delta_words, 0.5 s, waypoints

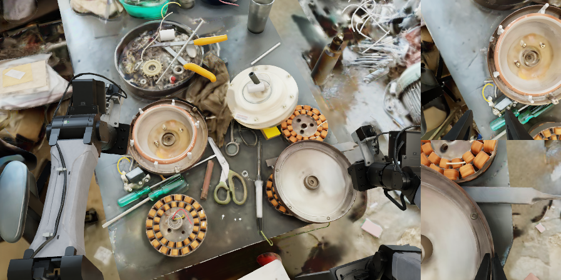R 366 871 284, -22 89 39, 96 12 27, 4. L -222 767 328, 1 94 35, 99 4 -12, 39. Camera 924, 0 92 39, 100 0 0

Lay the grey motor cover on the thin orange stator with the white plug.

R left 2 down 9 near 11 tipnear 2 tipleft 1 close 4 L right 13 down 24 away 45 tipaway 1 cw 5 tipleft 1 close 9
